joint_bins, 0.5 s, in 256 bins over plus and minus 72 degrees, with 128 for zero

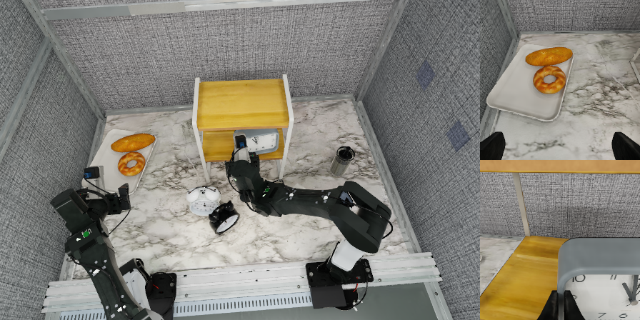R joints 55 92 51 27 46 11, 354 -15 233, 98 12 -17, 13 -99 0, 6. L joints 34 38 36 -31 29 19, 247 372 220, 88 0 -48, 0 -100 0, 92. Camera -182 -6 997, 54 -2 -84, -6 -100 -2

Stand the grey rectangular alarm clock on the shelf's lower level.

128 128 128 129 128 127 80 106 118 120 135 109 112 255
